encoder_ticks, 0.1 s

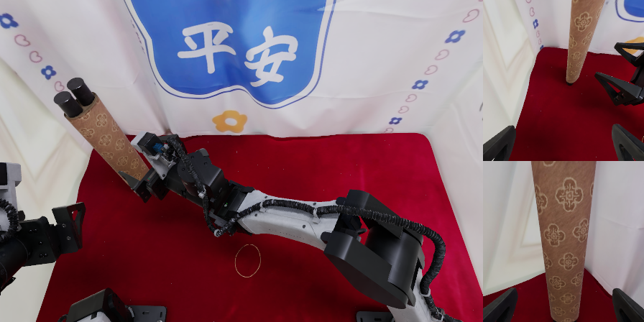R joints 62 124 86 37 1 0, 304 255 219, 48 88 -3, 88 -48 0, 93. L joints 26 35 71 -77 14 12, 149 339 302, 76 11 -65, 14 -99 1, 94. Camera 5 11 718, 50 5 -86, 3 -100 -4
2753,3463,3023,2472,2054,2048,93,2347,2451,2856,1169,2206,2182,94

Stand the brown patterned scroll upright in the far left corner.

done
